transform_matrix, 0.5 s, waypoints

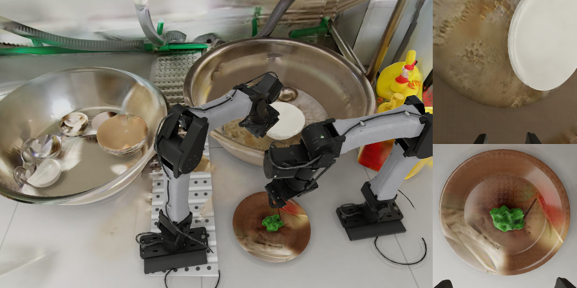R 11 -8 174, 12 13 -98, 38 -92 -8, 83. L 276 -27 172, 33 -38 -86, 42 -75 50, 33. Camera -436 254 944, 65 -11 -75, -16 -99 0
right matrix: 0.918 0.379 0.116 0.011 0.363 -0.922 0.132 -0.008 0.158 -0.079 -0.984 0.174; gripper: 0.083
left matrix: 0.843 0.425 0.331 0.276 0.531 -0.755 -0.385 -0.027 0.086 0.500 -0.862 0.172; gripper: 0.033

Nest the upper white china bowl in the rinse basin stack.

right matrix: 0.898 0.438 0.028 0.008 0.438 -0.899 0.027 -0.001 0.037 -0.012 -0.999 0.113
left matrix: 0.742 0.565 0.361 0.320 0.670 -0.642 -0.371 -0.051 0.022 0.518 -0.855 0.126; gripper: 0.032
